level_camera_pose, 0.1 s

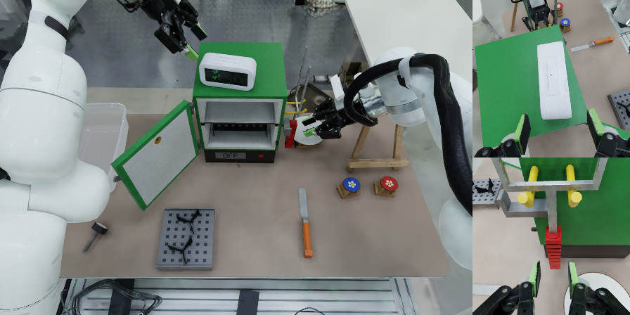R 207 708 580, -82 57 3, 3 -1 100, 40. L -92 449 614, 60 79 -13, -20 -1 -98, 75. Camera 867, -1 83 56, 100 1 0
R552677395418557503503499600040 L477612404560579487480499402075

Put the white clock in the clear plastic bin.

L478613404560579487480499402075
